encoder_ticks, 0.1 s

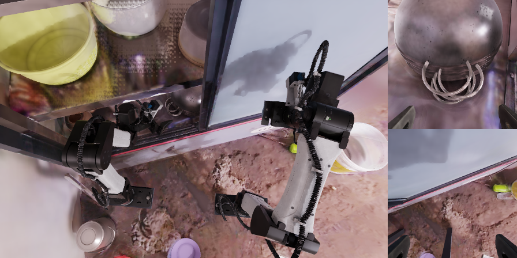R joints -14 77 99 -85 -7 -11, 274 -276 315, 46 0 -89, -2 -100 -2, 94. L joints 2 104 26 44 42 24, 358 125 45, 63 -66 -42, -72 -69 2, 94. Camera 0 -30 889, 33 2 -94, 9 -100 1
1894,2929,3170,1085,1971,1924,94,2066,3231,2339,2548,2531,2319,94

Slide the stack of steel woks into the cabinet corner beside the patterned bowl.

done
